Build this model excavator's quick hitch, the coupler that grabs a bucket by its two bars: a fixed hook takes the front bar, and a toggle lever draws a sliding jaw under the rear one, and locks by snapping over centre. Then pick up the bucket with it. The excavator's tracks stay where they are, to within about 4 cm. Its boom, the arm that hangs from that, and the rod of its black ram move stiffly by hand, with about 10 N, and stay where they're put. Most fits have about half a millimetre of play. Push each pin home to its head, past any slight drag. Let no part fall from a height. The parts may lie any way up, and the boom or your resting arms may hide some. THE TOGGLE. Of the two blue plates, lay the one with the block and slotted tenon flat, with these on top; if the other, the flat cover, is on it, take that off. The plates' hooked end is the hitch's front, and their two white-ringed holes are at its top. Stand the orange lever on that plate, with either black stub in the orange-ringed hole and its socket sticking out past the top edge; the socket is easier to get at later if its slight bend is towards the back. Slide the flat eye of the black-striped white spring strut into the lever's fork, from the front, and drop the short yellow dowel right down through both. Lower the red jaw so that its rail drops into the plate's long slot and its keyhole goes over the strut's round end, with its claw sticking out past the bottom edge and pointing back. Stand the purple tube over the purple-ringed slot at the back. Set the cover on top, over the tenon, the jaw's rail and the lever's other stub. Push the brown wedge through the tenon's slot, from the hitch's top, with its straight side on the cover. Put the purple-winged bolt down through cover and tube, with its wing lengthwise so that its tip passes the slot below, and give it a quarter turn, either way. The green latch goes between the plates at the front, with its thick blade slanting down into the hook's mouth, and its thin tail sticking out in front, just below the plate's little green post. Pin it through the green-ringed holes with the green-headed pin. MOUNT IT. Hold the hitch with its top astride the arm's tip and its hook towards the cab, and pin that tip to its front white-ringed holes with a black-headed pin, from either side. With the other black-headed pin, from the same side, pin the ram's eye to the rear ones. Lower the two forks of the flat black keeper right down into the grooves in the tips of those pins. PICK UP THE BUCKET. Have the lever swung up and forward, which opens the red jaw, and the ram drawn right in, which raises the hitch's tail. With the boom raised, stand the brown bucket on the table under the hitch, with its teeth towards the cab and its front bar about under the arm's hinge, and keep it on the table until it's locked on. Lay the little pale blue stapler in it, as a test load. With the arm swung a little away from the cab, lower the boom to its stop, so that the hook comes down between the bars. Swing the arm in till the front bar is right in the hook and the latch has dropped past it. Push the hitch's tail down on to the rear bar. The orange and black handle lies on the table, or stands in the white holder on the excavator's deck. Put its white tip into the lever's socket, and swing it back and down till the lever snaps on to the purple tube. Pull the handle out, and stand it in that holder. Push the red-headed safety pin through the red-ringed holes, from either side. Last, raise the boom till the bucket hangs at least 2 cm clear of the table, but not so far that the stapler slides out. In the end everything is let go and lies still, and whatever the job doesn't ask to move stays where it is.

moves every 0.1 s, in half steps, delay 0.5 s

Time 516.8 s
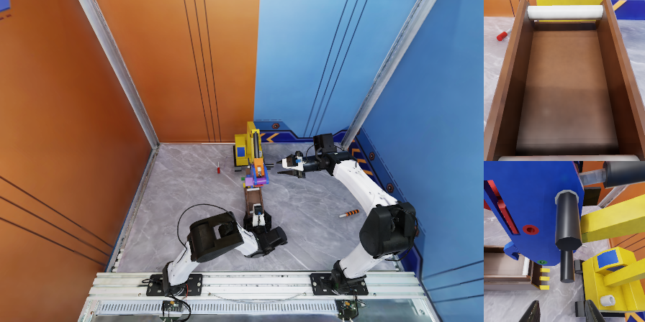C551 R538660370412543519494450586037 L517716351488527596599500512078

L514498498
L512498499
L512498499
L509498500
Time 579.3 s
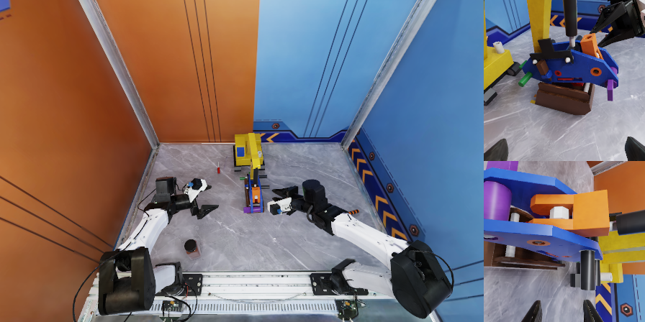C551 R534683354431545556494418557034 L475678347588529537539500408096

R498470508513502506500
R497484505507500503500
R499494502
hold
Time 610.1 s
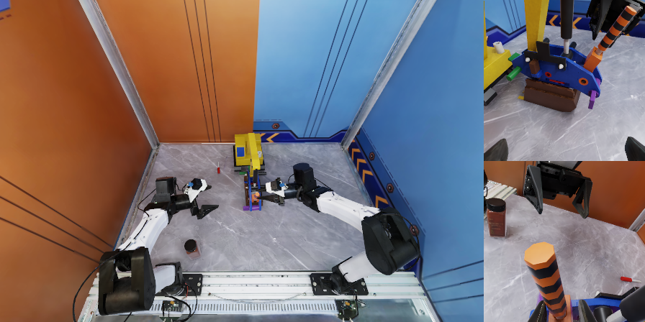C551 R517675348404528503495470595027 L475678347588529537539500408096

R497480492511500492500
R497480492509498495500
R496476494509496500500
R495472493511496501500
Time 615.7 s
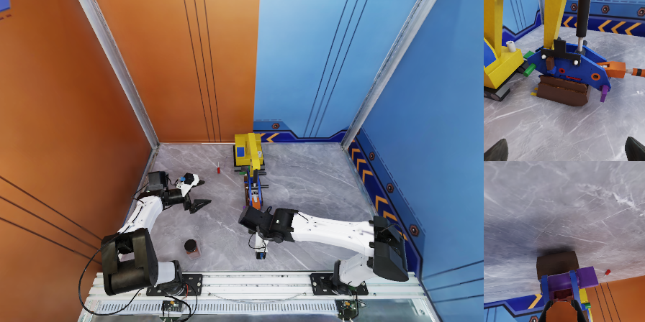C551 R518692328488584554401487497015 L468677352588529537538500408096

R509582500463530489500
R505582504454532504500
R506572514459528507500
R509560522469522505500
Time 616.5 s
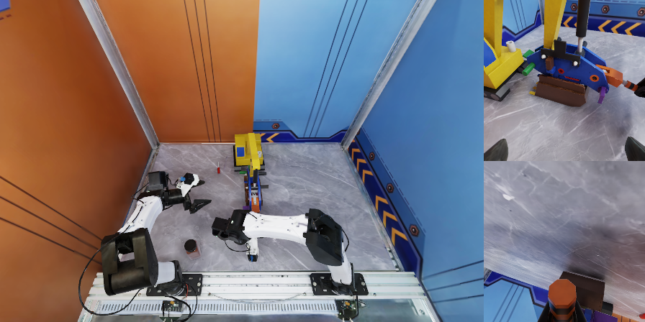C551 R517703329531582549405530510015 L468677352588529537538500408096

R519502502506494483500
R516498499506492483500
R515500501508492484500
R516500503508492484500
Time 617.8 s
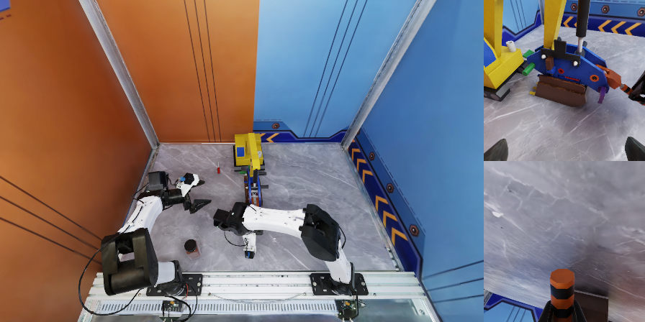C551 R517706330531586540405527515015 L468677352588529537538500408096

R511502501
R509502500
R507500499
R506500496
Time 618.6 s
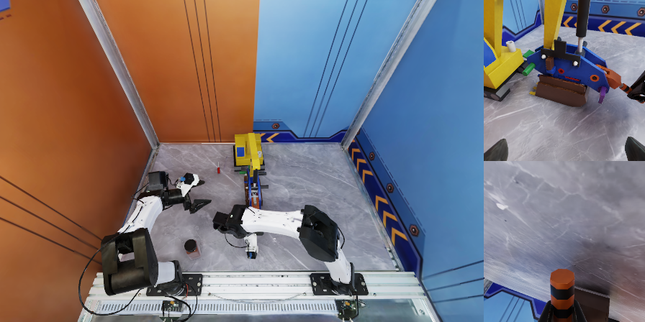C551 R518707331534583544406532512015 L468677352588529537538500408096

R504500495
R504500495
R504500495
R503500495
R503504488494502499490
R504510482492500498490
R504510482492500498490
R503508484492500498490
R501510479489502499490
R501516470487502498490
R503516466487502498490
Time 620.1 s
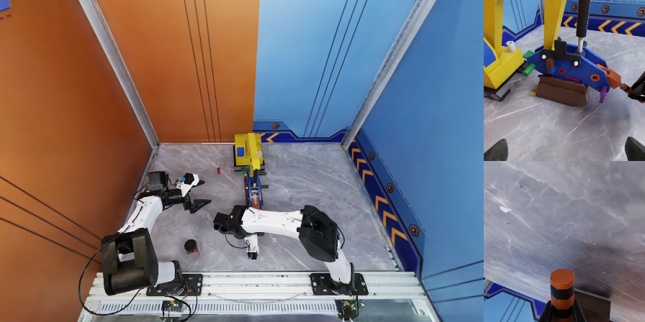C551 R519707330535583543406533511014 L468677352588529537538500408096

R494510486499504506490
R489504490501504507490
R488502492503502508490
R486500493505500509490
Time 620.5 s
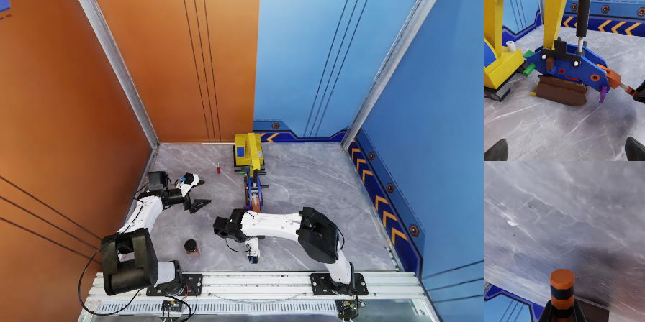C551 R520709326536584541407535509014 L468677352588529537538500408096

R487500496507500508490
R487498498507500508490
R487496500505500509490
R488496501505502509490
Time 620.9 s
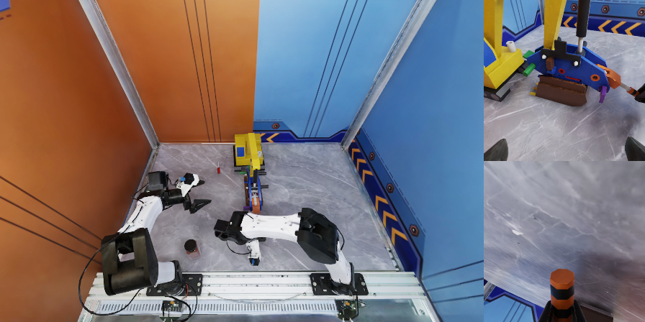C551 R521710325537583541407536511014 L468677352588529537538500408096

R488494501503502508490
R488494501503500508490
R488494501504500506490
R491494500
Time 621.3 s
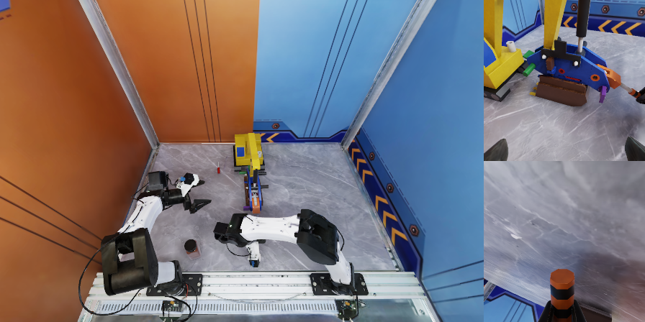C551 R521711324537583542407536511014 L468677352588529537538500408096

R494498499
hold
hold
hold
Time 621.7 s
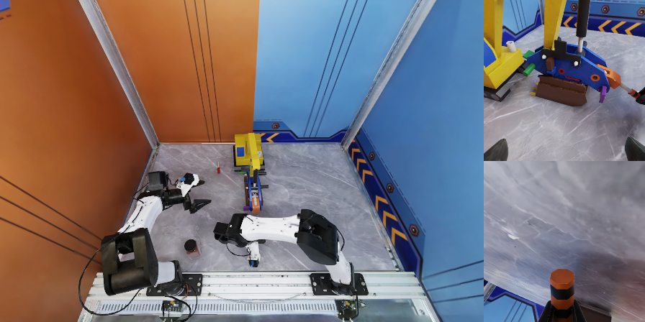C551 R520711325536583543407534512014 L468677352588529537538500408096

R508492493
R519484484499502497490
R534462481
R545442480500504496490
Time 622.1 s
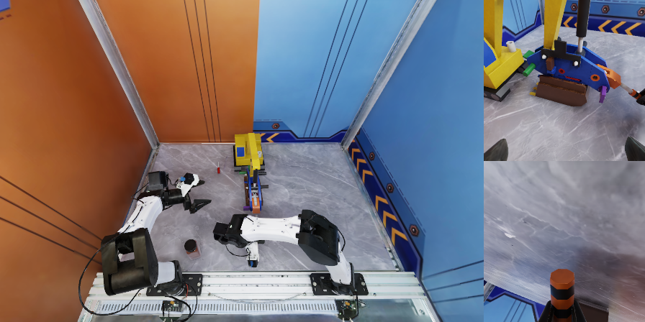C551 R519710324535583544406532512014 L468677352588529537538500408096

R568442506504526502490
R586450534509548509490
R612472558511570510490
R632486572513584511490
R640492565514590511490
R639494551516590512490
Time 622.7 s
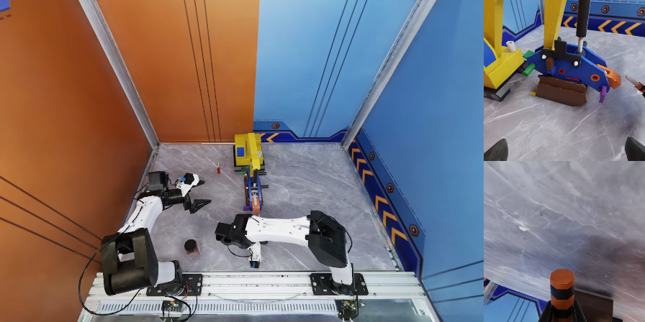C551 R521704323532583545405529514014 L468677352588529537538500408096

R636492536519590511490
R636494527521590512490
R636496517522590510490
R636498508521592508490
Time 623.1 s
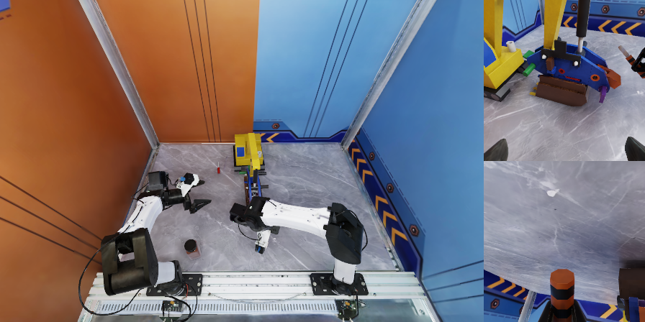C551 R534698331538584540412520542014 L468677352588529537538500408096

R630500498522592509490
R624502491525590508490
R600512495527584513490
R574520507533580520490
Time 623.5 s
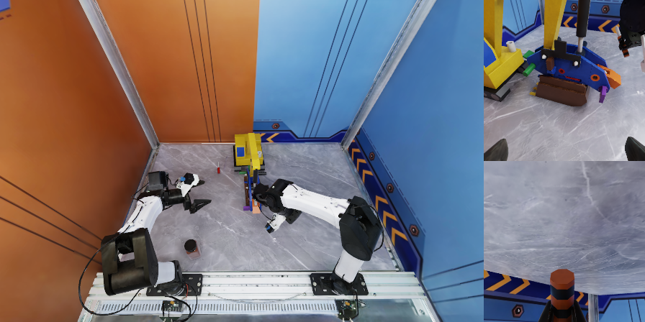C551 R559696341548584526445506583014 L468677352588529537538500408096

R527532540541568531490
R492542567547560540490
R448546599554546550490
R421548622557538556490
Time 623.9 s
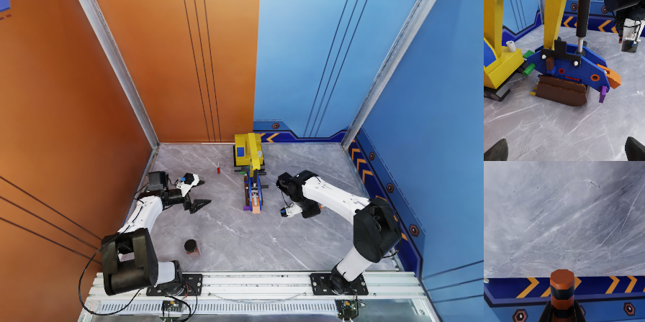C551 R580695342553584512490492599014 L468677352588529537538500408096

R405546638557532561490
R396540652557528565490
R390520660560524569490
R386500667563522572490
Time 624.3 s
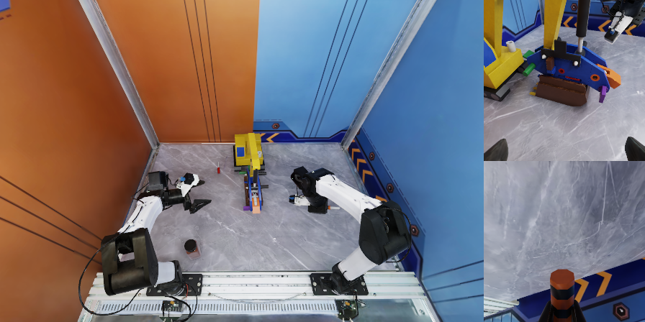C551 R587697347547587513525473593014 L468677352588529537538500408096

R385482669565518573490
R386472667564516575490
R389458662561512576490
R388444659563508577490
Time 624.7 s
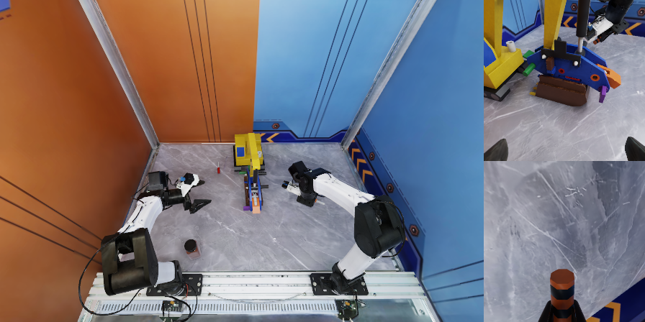C551 R577703362530591529546460579014 L468677352588529537538500408096

R391426654562504579490
R393412648564500579490
R397398637564496579490
R401386628565494578490
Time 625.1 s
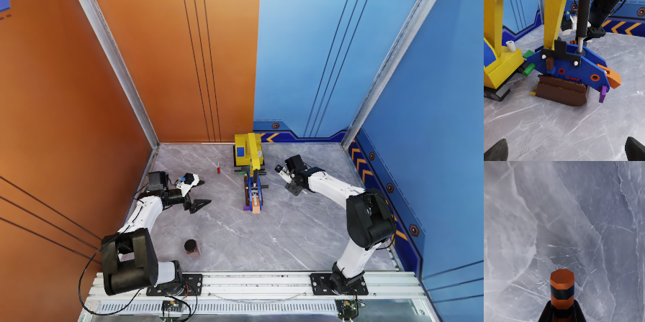C551 R563704381508586551565456563014 L468677352588529537538500408096

R405374614565490578490
R410364605565486578490
R416354588566480576490
R420348575566476574490
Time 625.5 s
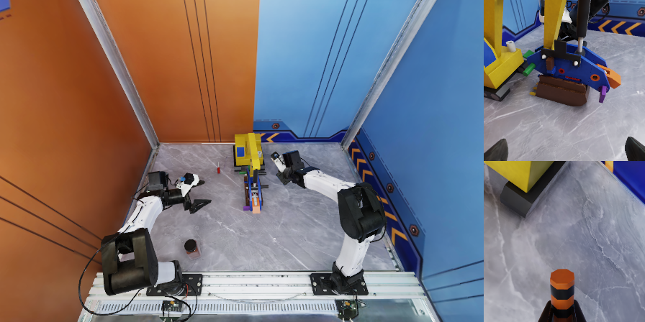C551 R550699398487571569579465550014 L468677352588529537538500408096

R427342556566474570490
R435340544567472568490
R446358529563472559490
R453380520557474552490
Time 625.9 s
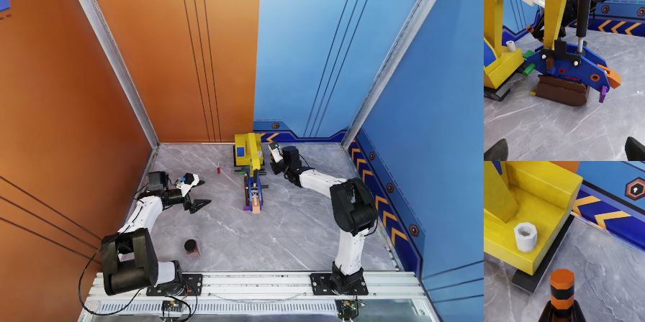C551 R539690411469548582587480545014 L468677352588529537538500408096

R464428511544480537490
R469466509536484526490
R472486507527486517490
R473492505523488513490
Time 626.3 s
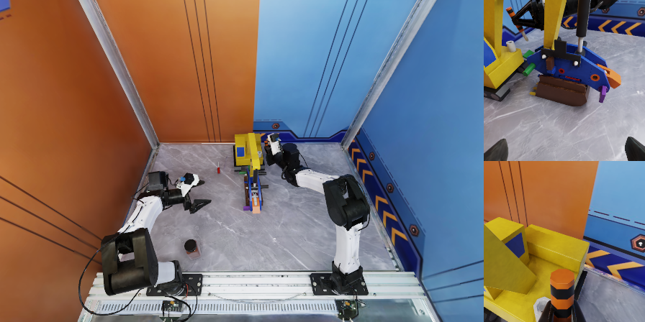C551 R530676419454519587588495548014 L468677352588529537538500408096

R479474503521490512490
R479470501522490510490
R479470501520490510490
R480472499520490510490
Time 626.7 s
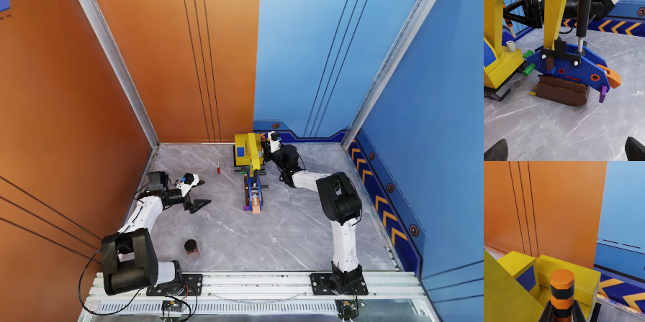C551 R526674422448502585585501552014 L468677352588529537538500408096

R479472499518488509490
R479472499518488509490
R479474497516488508490
R486476493513492506490
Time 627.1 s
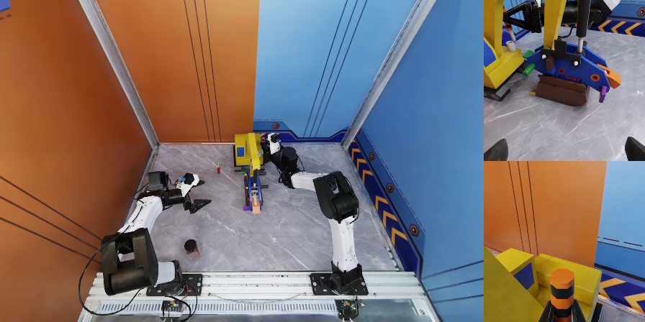C551 R526675422448500586586501552014 L468677352588529537538500408096

R494476495511496505490
R503476499509500504490
R508482502507502503490
R507490503
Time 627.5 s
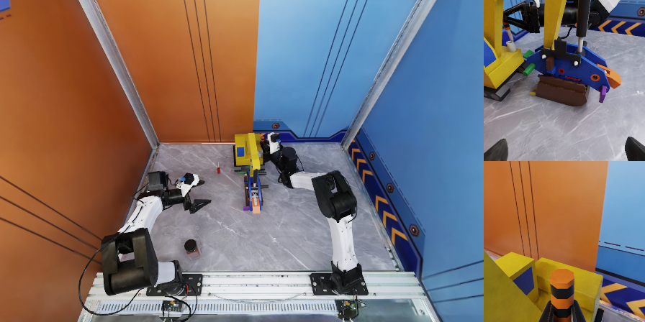C551 R525675423446497584584501554014 L468677352588529537538500408096

R507494503
R505500503
R505502503
R504502502
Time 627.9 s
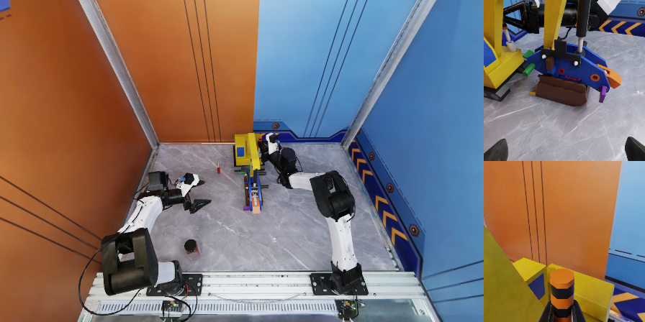C551 R522673422443492582582500557014 L468677352588529537538500408096

hold
hold
hold
R502504501500500500490
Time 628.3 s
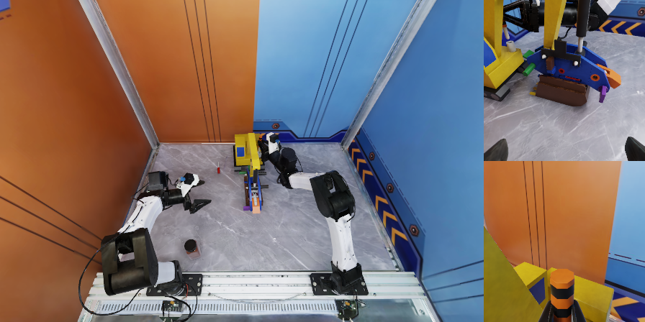C551 R522672422443490582582500557014 L468677352588529537538500408096

R502508501
R504512502
R504512502
R504512502
R504510502
R504508502
R504506502
R504506502
R504504500
R504502500
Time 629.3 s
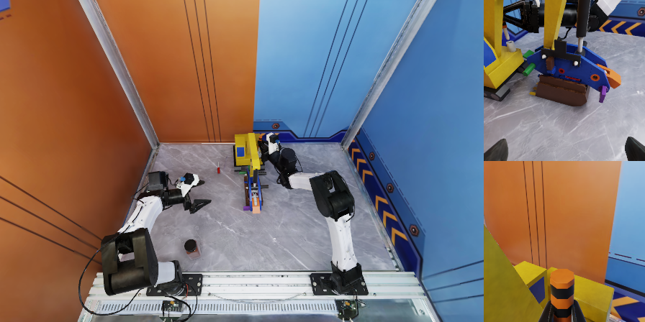C551 R522672422443490582582500557014 L468677352588529537538500408096

R504504500
R503504499
R501504498
R501504498
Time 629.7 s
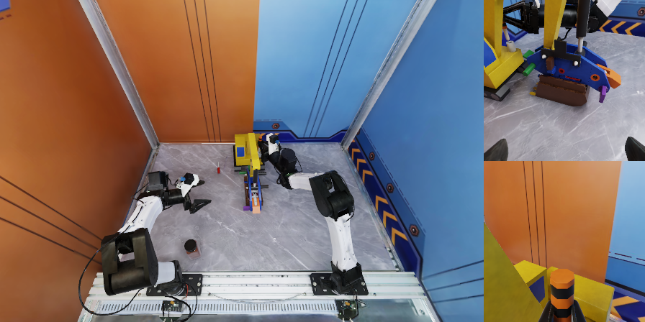C551 R522673422443490582582500557014 L468677352588529537538500408096

R501504498
R500504500
hold
hold
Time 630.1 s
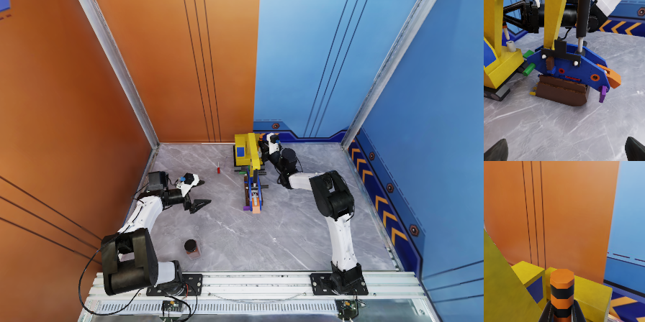C551 R523672422443490582582500557014 L468677352588529537538500408096

hold
R500504500
R500506500498500499490
R500508500
R500510500
R499512502496500498490
R499514502
R499516502
R499518502
R499518502
R499516502496500498490
R499514502
R499512502
R499514502
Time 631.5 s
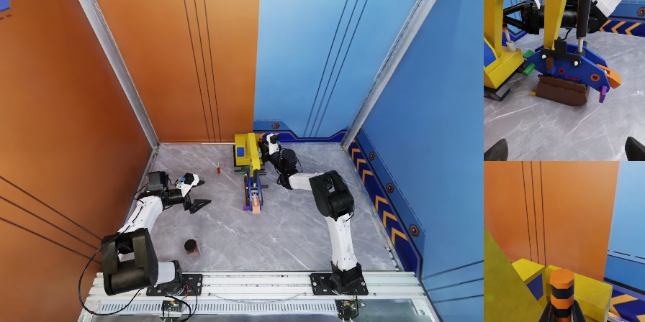C551 R523674422443491582582500557014 L468677352588529537538500408096

R499514502496500498490
R500512500
R500512500
R500512500
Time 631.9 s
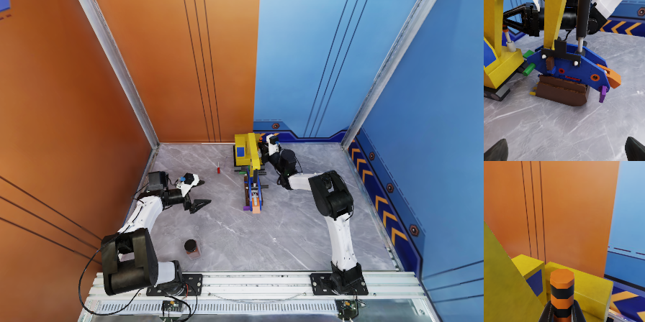C551 R523675422443492582582500557014 L468677352588529537538500408096

R500510500
R500508500
R500506500
R499506502
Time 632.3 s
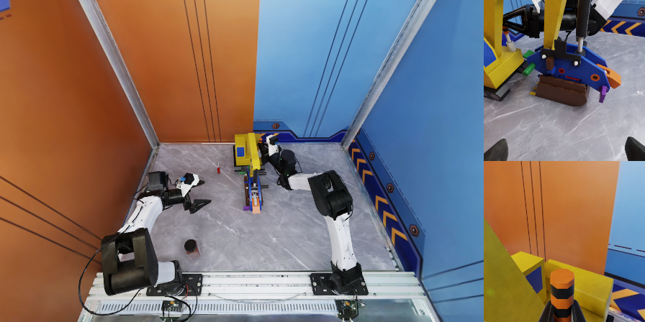C551 R523676422443492582582501557014 L468677352588529537538500408096

R499504502
hold
hold
hold
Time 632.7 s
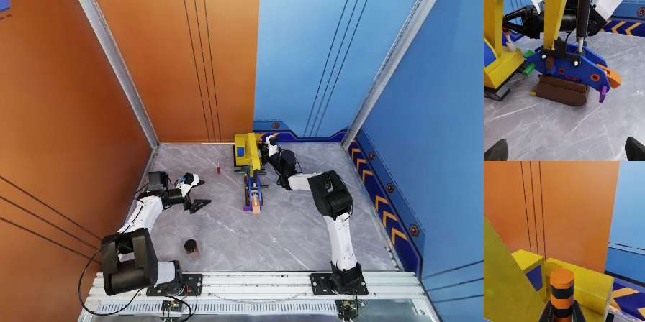C551 R523677422443493582582501557014 L468677352588529537538500408096

hold
R500498500504500502490
R501498498507500503490
R501510498507500503490
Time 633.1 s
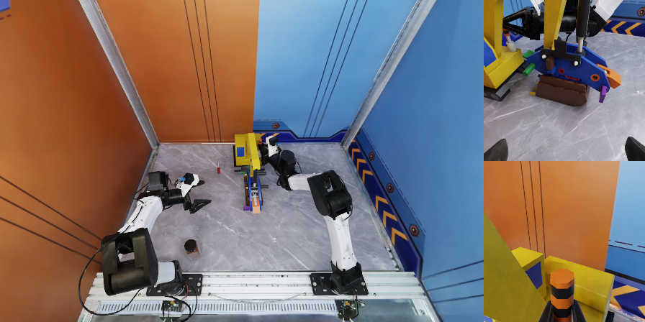C551 R523678422443493582582501557014 L468677352588529537538500408096

R501520498
R501516498
R500516500
R500516500
R499516502
R497516501
R499516502
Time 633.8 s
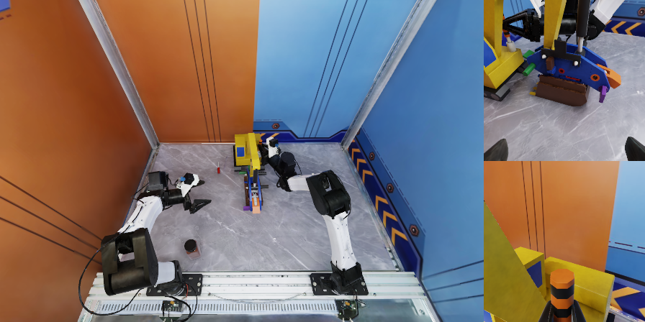C551 R523679422443490582582500557014 L468677352588529537538500408096

R497516501
R499516502
R499516502
R497516501
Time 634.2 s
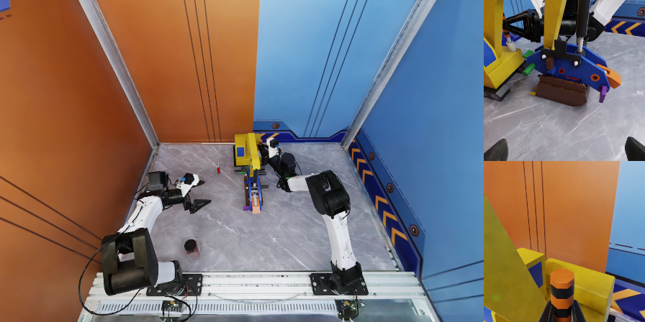C551 R523679422443489581582500558014 L468677352588529537538500408096

R499516502
R499516502
R499516502
R499510502
R500504500498500499490
R500502500
R500498500500500500490
R500498500500500500516 L496512513493494505491
R500498500500500500516 L492524525488486512491
R508492488504500502513 L486546551476474522487
R517486475507498503500 L482560574471464528491
R531496449495494511500 L484574599466452535486
R543496430482490520500 L478576620468440540491
R549468426468484538500 L475566635475428539487
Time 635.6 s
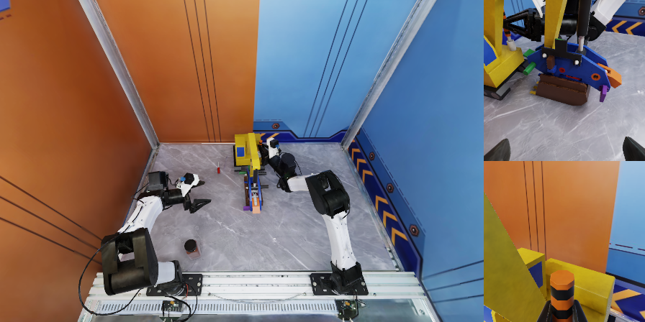C551 R523679422443488581582500558022 L467678353587531538540499408090

R547430434465480554500 L471558644483420536491
R544414441460480565500 L471546644492412530486
R543428438451478570500 L472534646500406527490
R533452431441476567506 L476516642513402519486
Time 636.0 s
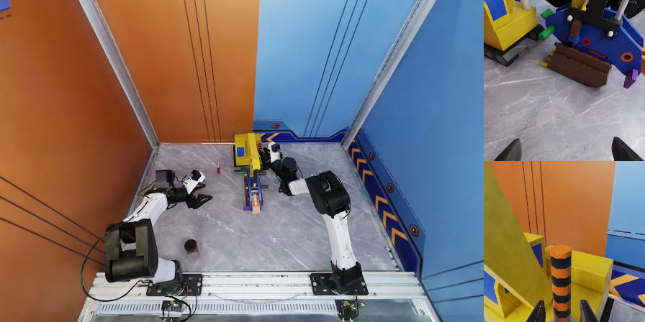C551 R526687418443494582582504557029 L466690361576550542553488416072

R526470428435474566506 L477500640523398513491
R509482427430472562505 L486488626532402507487
R498488426429470561500 L494482615538406500491
R483494425426466558500 L504474593539422497493
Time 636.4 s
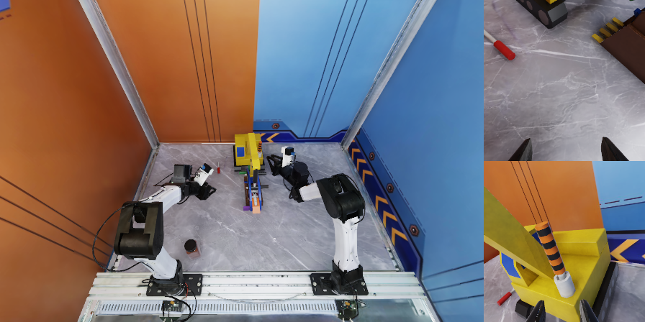C551 R536685409441499580575535556029 L466705376549571551579489440055

R474498425423464554500 L510470576538434494500
R467498426422462551500 L507464559534454494500
R465498425419462548500 L506464547529468496500
R467496424424464543500 L502462538524478496500
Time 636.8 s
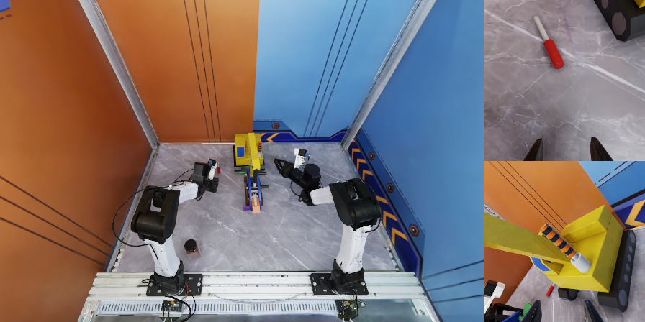C551 R542683400434503575553572544035 L466714391516574565597500476038

R471494426426468538500 L500462533520486496500
R478490434439474530500 L501464529517490497500
R481486442448478524500 L504466529516492499500
R488482456465482517500 L505466527516494499500
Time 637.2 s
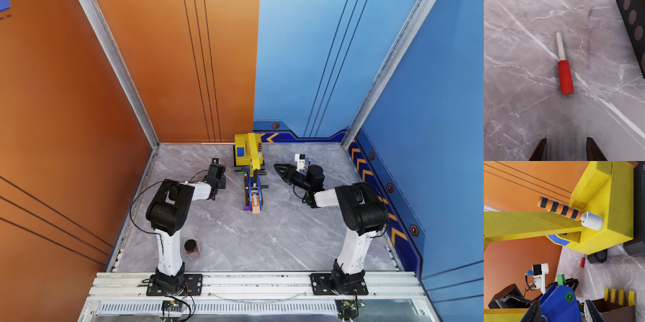C551 R540685391423509563526595518036 L469717398498568573600502501034

R490482464479486512500 L505466527516494499500
R493482472488490507500 L506472520514496498500
R497482479496492505500 L505482513509498500500
R498480481499494502500 L502494505
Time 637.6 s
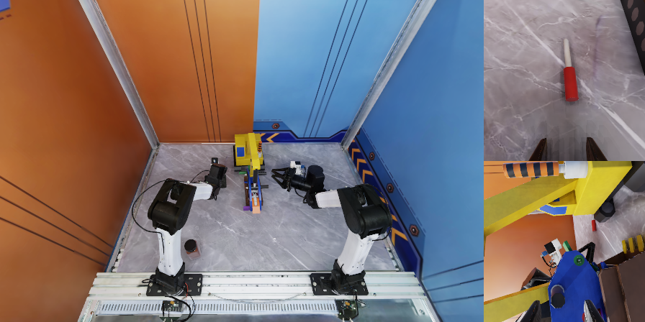C551 R536686383414513549507599486036 L469716399494566575600501507034

R497480483502494501500 L501498503
R499480484502494501500
R497482488
R498490490
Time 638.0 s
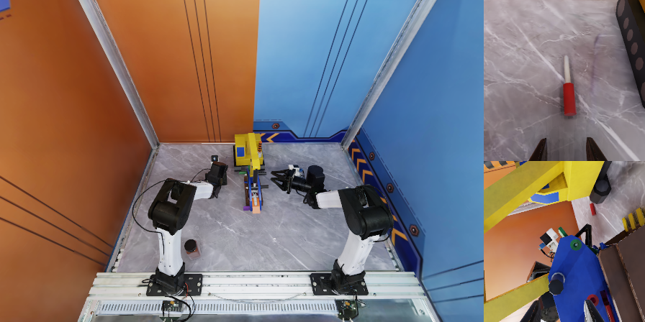C551 R535686380411514544502596473036 L469713402493561579600500509034

R500500496
R501504498
hold
hold
